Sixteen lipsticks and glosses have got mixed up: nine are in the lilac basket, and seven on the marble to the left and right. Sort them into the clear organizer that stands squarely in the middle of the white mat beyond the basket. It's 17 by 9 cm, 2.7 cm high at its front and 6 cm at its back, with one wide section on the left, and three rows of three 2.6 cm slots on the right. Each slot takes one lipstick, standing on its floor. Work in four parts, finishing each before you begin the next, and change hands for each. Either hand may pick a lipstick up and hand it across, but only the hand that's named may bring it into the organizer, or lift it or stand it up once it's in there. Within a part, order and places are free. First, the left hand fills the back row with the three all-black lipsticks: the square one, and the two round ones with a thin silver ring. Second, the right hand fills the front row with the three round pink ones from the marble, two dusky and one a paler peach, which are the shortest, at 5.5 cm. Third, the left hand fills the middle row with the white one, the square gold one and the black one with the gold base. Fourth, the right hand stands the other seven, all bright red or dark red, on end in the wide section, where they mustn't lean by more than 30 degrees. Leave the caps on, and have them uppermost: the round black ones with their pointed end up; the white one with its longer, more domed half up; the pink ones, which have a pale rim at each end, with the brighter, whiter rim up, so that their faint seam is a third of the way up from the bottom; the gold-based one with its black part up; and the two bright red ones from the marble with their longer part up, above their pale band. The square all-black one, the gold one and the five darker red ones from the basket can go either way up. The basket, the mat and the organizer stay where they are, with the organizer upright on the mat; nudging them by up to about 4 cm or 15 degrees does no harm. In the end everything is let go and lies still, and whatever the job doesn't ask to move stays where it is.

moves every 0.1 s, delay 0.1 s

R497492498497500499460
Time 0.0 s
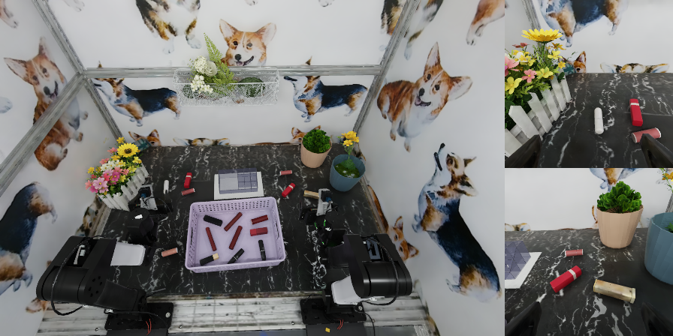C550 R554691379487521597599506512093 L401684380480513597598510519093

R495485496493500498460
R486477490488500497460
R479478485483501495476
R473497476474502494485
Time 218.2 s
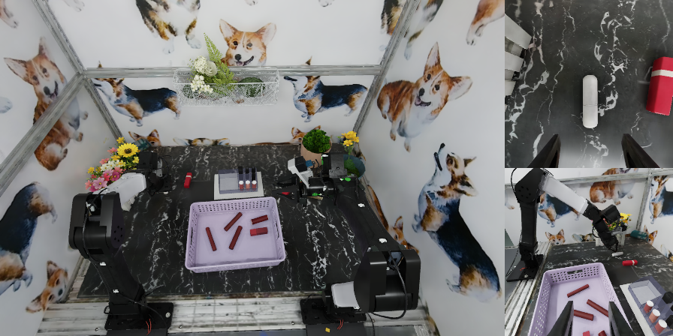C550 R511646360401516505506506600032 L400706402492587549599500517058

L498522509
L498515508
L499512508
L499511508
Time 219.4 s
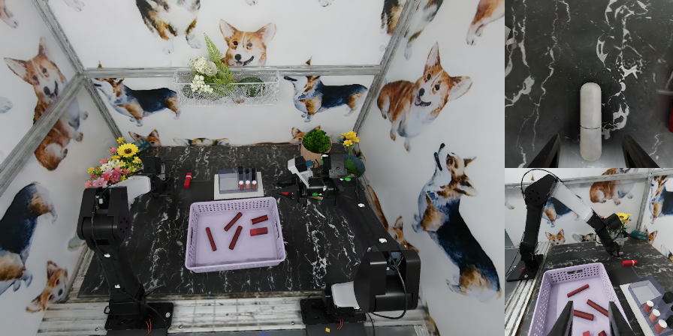C550 R511646360401516505506506600032 L399715405492587549599500517058

L499508503
L500506503
L500505503
L500504502
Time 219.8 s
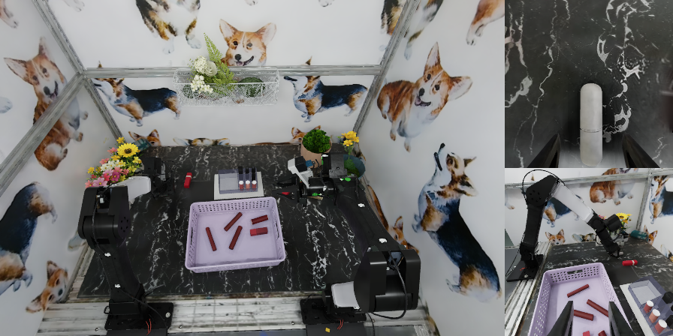C550 R511646360401516505506506600032 L399716405492587548599500517058

L500504502
L500503501
hold
hold
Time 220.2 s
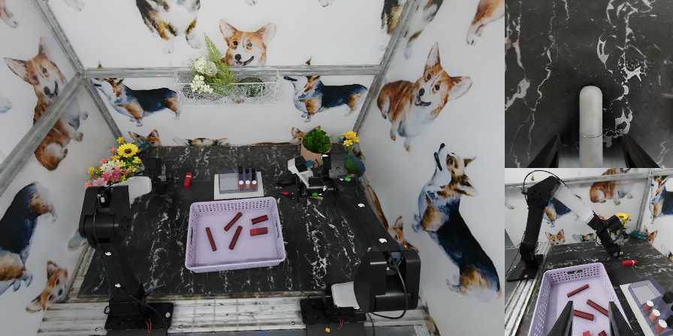C550 R511646360401516505506506600032 L399717406492587549599500517058

L500500500500500500460
L500500500500500500460
L500500499500500500471
L500500499500500500491
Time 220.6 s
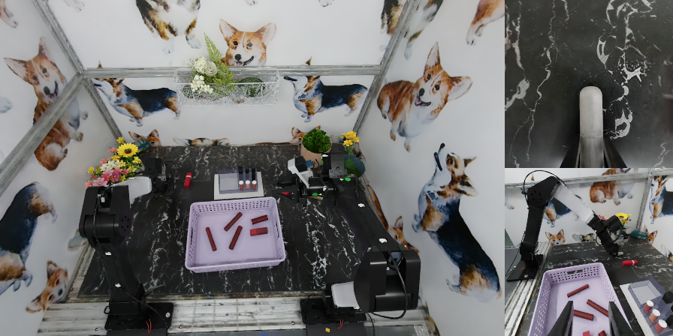C550 R511646360401516505506506600032 L399717406492587549599500517020

L500500499500500500492
L500500499499500500492
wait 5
L500497498
L500494497
L501485494
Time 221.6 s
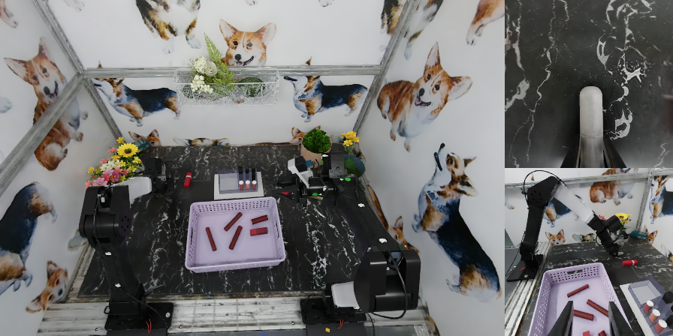C550 R511646360401516505506506600032 L399717406492587549599500517020

L501477492
L501469478498507500490
L501461468497514501490
L501461461499519501490
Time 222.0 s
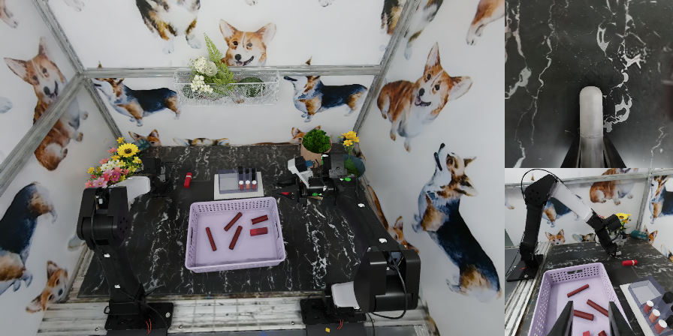C550 R511646360401516505506506600032 L399715401493589545599501514019

L501466458499522501490
L503478464499520500490
L504485464499520499490
L505488462501521499490
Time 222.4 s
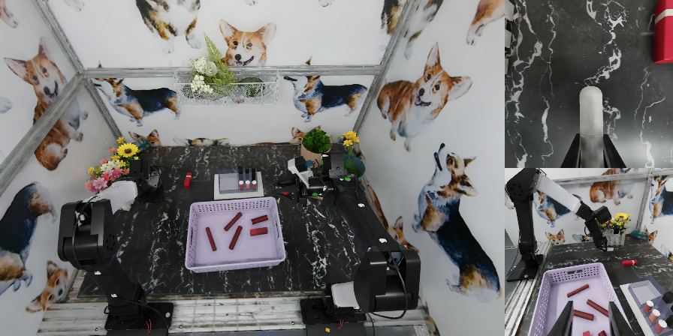C550 R511646360401516505506506600032 L398707389500591542600501497019

L505488465502520499490
L505486465504521499490
L505487466506522498490
L505490466506520498490
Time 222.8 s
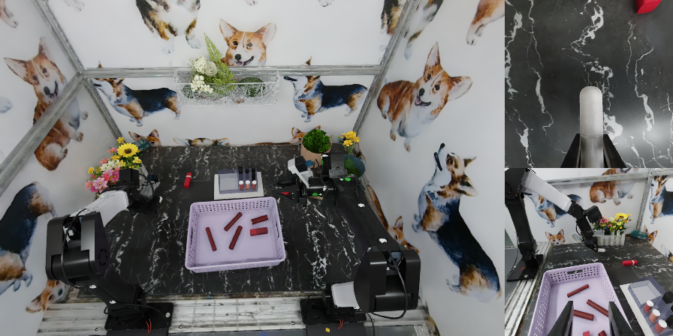C550 R511646360401516505506506600032 L398706376509592539598500480019

L505491465507521498490
L506492465509522498490
L506493467509521497490
L506492469508516498490
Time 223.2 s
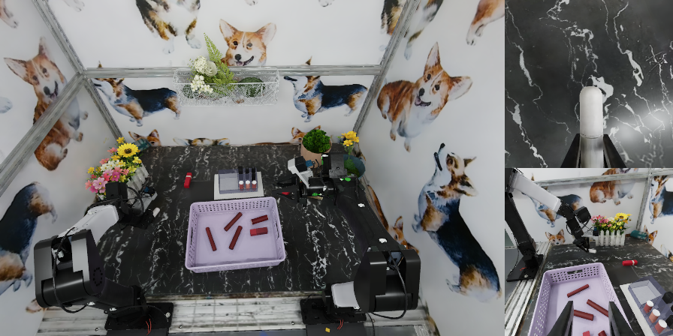C550 R511646360401516505506506600032 L397706364516591539594499465019

L507491475507512498490
L507492478506509498490
L507493482505507498490
L506494487504506498490
